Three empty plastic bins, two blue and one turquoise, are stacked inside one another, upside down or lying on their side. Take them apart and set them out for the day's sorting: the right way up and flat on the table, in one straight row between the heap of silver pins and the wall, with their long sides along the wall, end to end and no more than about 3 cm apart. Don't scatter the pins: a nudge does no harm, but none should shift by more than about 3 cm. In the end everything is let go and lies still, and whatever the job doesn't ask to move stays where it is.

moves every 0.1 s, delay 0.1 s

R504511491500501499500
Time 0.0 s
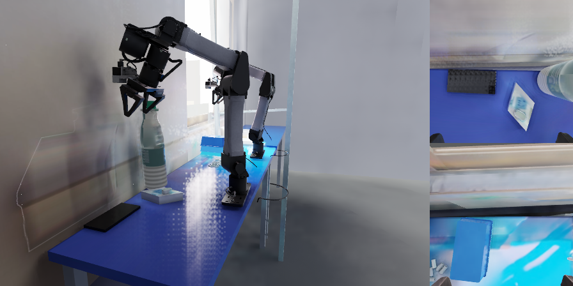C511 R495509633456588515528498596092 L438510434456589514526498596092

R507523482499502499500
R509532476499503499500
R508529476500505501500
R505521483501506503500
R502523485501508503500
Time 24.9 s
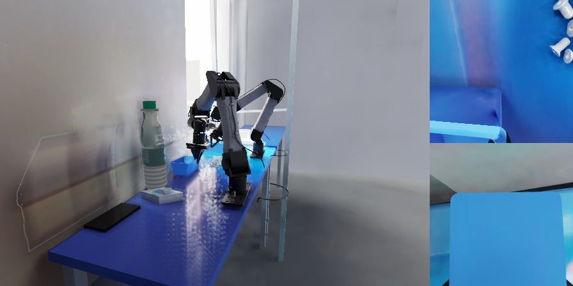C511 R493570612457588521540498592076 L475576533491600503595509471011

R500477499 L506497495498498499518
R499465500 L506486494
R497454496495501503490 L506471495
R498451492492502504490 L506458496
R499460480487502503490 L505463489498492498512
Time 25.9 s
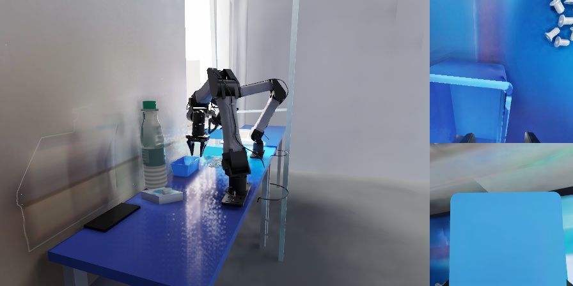C511 R490549601452587506540516590076 L474566531493600498598506481041

R489485465484504505490 L498491477494484495500
R487487465483505505490 L500493476493484495500
R484488462482505506490 L500494474493483494500
R479485454481504509490 L498495471492481493500
R480486465484504508490 L500496476494485494500
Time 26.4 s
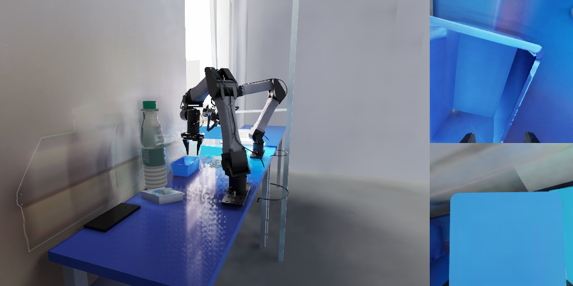C511 R488545586448585491541534585076 L469563523497600491600503501041

R479484464483505510490 L503495477495483493500
R478482461481505512490 L505495475496481491500
R479483460482504512490 L505494475496481491500
R478484459480505514490 L507490476500478489500
R479486459478506515490 L512486479504477487500
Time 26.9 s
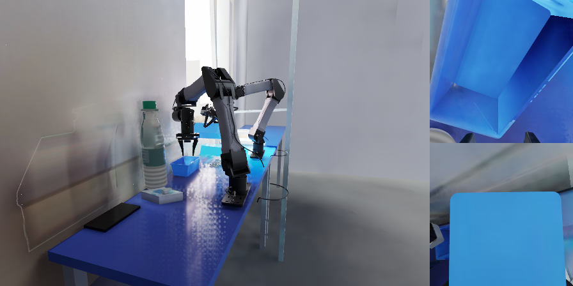C511 R484540573439576478538552577076 L466563516502599488598500518041

R480486459477507516490 L517481482509475486500
R480480462476508519490 L521477485513475486500
R480474467475509521490 L526474489516476486500
R482471470474509523490 L529476492517477485500
R484466474473509524490 L529478497519478484500
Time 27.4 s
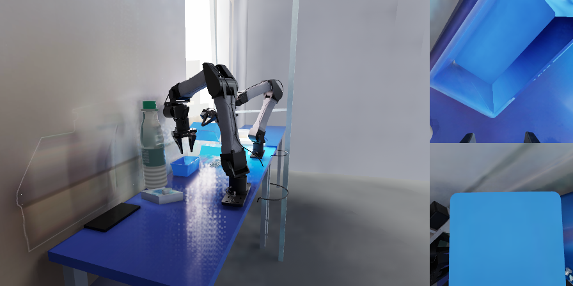C511 R482539557427558463530575559076 L466556511513599505588486544041

R486461476472509525490 L528479500520479484500
R488456479471509526490 L526477505523480485500
R491454480470508526490 L524476509524481487500
R493455483470508525490 L522475512526481487500
R494457484470508523490 L521474514527482487500
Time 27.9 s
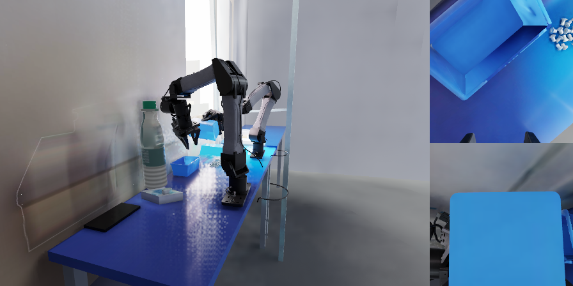C511 R481532547415528455513593535076 L473549510521593530574465558041

R494466491477507517490 L520473515527482487500
R494472498483506513490 L519472516528483488500
R495477504488505509490 L518470516529484488500
R497485503492503506490 L517469516529484487500
R498493502495502504490 L515468516530485487500
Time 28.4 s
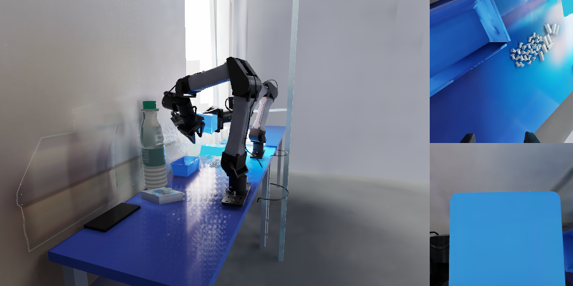C511 R480525545411510456502598519076 L478542512519579558556443559041

R498495502496502503490 L514467516530486487500
R498496502496502503490 L513465515530487487500
R499497501496502502490 L512463515531488487500
R499497501496501502490 L511462513532490487500
R499498501496501502490 L510462512532491487500
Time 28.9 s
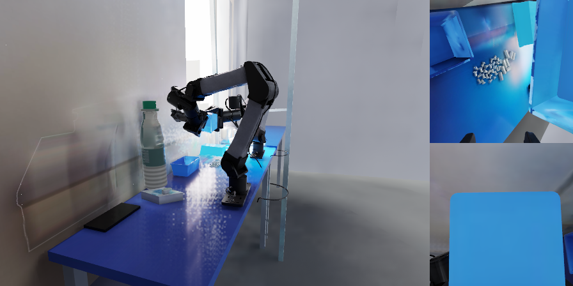C511 R480524545411509456501598518076 L481535515513559580539423550041

R499498501497501502490 L509461511531493487500
R499498501497501502490 L508460510530495488500
R499498501497501502490 L507461508528497489500
R499498501497501502490 L507463506526499490500
R499498501497501502490 L507469504520501494500
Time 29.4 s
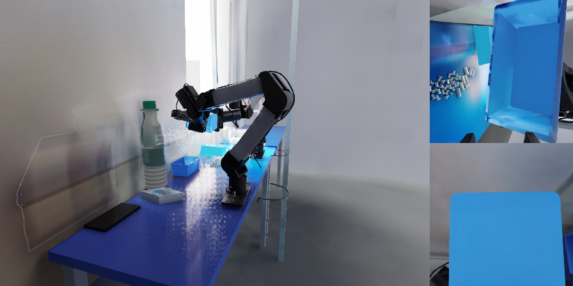C511 R480524545410509456501598518076 L482526518506529596519406527041

R499498500497501502490 L507471503518502495500
R499498500498501502490 L508474502517503496500
L509479501514503497500
L510481502514503497500
L510480504515503497500
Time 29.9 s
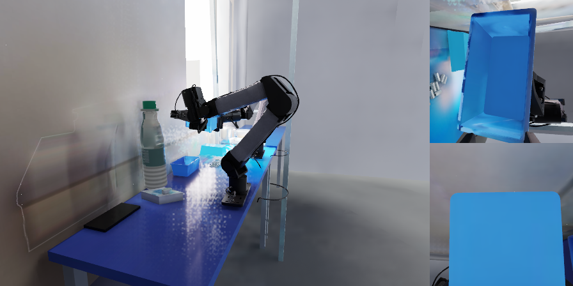C511 R480524545410506457499599516076 L481521520504514599510402514041

L511482504516503496500
L512482506517503496500
L510483504514502499500
L507486501510502500500
L504487499507500502500
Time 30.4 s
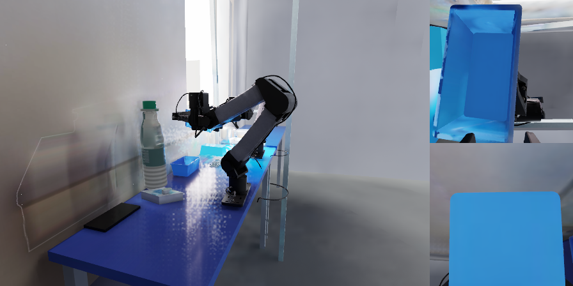C511 R480524545410506457499599515076 L483518522506501600504400500041

L504492499505500502500
L504496499503500502500
L504498499503501501500
L504498499503501501500
L504498499
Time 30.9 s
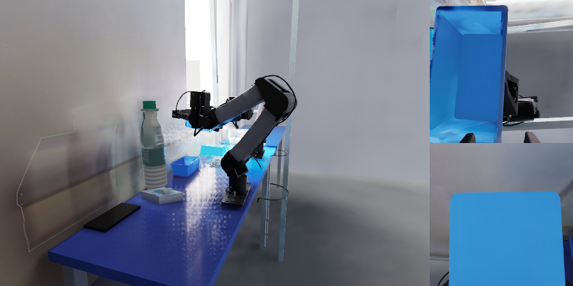C511 R480524545410506457499599515076 L483516522506498600504400498041

L505499498
L505499498
L505500498
L505500498
L505500498
L505500498
L505499508503502503500
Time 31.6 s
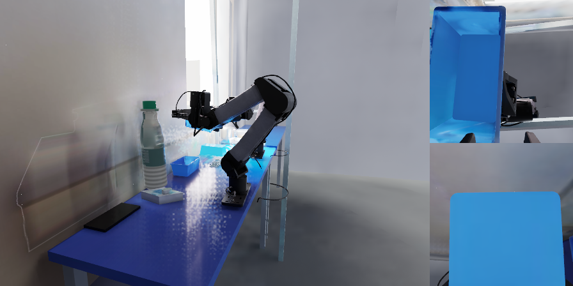C511 R480524545410506457499599515076 L483516522506498600504400497041

L505497518505503504500
L505495526506503505500
L503489527508502507500
L500484524508499507500
L500475521509498509500
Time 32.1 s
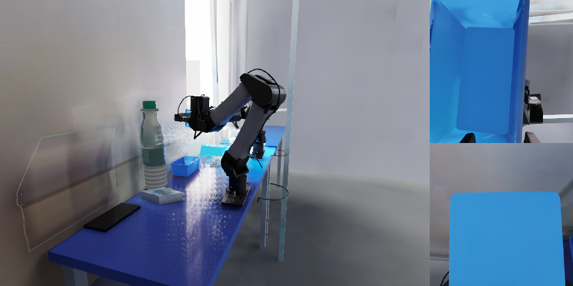C511 R480524545410506457499599515076 L485521531513498599502400498041

L499471519509497509500
L499474519508497509500
L498479512507497508460
L498483507506498507460
L497484502506498507481
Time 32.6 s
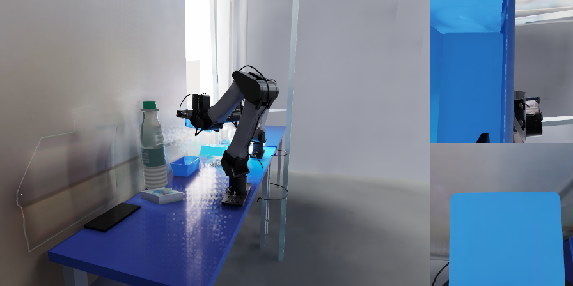C511 R480524545410506457499599516076 L485517537512495599506400495011

R500498500 L498484501505498505500
R500498499 L498484501505498504500
R500498499 L498484501505498504500
R500498499 L498484501505498504497
R500498499 L498484501505498504497
R500498499 L498484501505498504497
R500498499 L498484501505498504497
R500498499499500501517 L498484501505498504497
R500498499499499500517 L498485501505498504497
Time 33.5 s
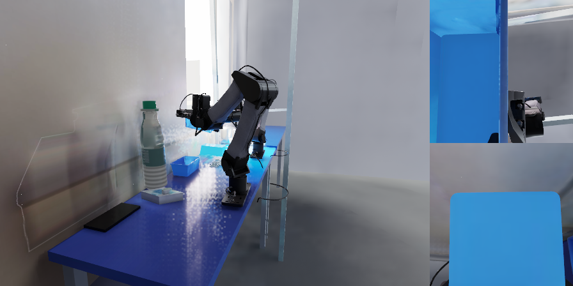C511 R480524545410506458499599516077 L485517537512495599508401494003

R500499499499499500515 L498486501505499503497
R500502499 L502496499
R500506500 L502499498
R500507500502500497500 L503501498
R500508500502500497500 L503502498
